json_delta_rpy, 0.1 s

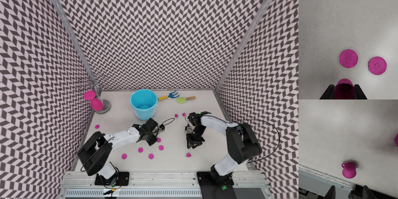R 170 -192 62, -41 22 -89, 11 -95 -29, 36. L 230 48 65, 21 -37 -91, -86 -51 0, 26. Camera -102 65 887, 64 2 -77, 0 -100 -2

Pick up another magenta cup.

{"right": {"position": {"x": -3.5, "y": 0.5, "z": -5.5}, "rotation": {"roll": 0.0, "pitch": 0.1, "yaw": -0.3}, "grip": 0.40}, "left": {"position": {"x": 2.2, "y": -7.1, "z": -3.7}, "grip": 0.20}}
